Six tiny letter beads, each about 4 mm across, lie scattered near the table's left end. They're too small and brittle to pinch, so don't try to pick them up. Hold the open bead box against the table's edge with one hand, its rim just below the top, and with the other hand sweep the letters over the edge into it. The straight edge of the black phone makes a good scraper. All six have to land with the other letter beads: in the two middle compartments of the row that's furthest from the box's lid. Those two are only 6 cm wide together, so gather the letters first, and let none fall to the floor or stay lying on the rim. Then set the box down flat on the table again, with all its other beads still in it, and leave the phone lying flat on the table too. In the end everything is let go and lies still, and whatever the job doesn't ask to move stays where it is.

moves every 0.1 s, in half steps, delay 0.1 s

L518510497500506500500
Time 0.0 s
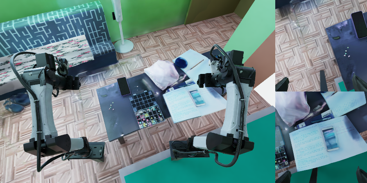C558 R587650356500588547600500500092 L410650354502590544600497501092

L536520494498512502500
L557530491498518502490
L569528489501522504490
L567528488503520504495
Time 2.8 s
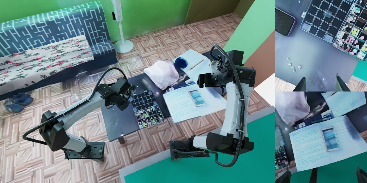C558 R587650356500588547600500500092 L480688346522594525570503429041

L554524496500520502493
L566522498502524500493
L584528495500530500500
L564514498502522500500
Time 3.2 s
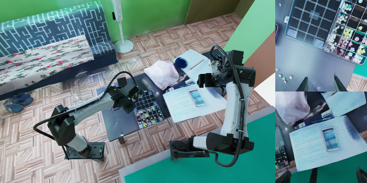C558 R587650356500588547600500500092 L489695344520596520562503422035

L567512500502522498492
L577512500501526496492
L591522498501530496500
L568516495499524496500
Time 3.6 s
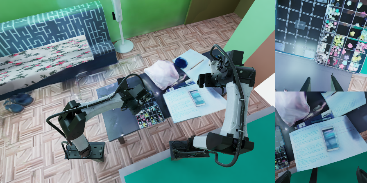C558 R587650356500588547600500500092 L498701344520596518553504415027

L564512494499522496493
L562504498499520494493
L566508498499522494500
L560508495499520496500
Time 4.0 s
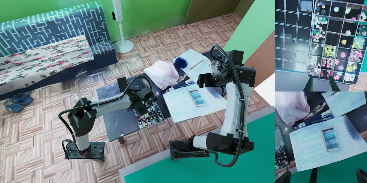C558 R587650356500588547600500500092 L506705343520597514544504411021

L552504496501518494500
L544498497501514494500
L538496498501512494500
L538496500499510494500
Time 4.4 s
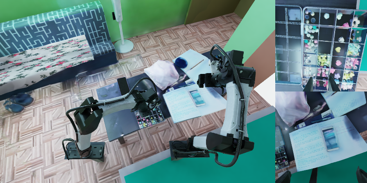C558 R587650356500588547600500500092 L511708342521597512539503408021

L536498498499510494500
L536498498499512494500
L536498496499512496500
L536496496499510494500
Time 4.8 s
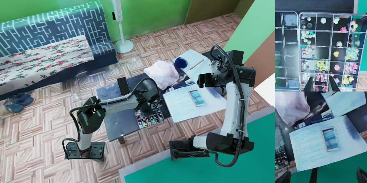C558 R587650356500588547600500500092 L514710342521597511536503407021

L528494498499508494500
L522494497499506496500
L520492499499506494500
L520492499499506494500
